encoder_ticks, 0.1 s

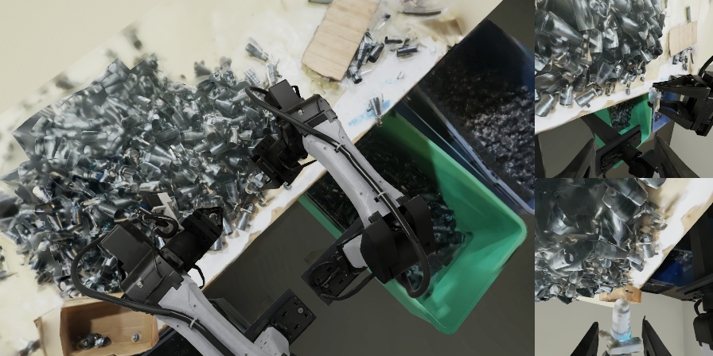R joints -13 89 71 -75 -39 69, 274 -81 161, 11 63 -77, -98 -6 -19, 35. L joints 6 82 74 -75 43 0, 268 44 209, 17 -66 -73, -1 -74 67, 51. Camera 135 20 993, 15 -14 -98, -69 -72 0
1901,3055,2852,1195,1600,2831,35,2114,2979,2894,1190,2536,2049,51

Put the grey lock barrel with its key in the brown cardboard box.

1947,3036,2816,1255,1535,2924,29,2088,2997,2878,1229,2569,2004,50
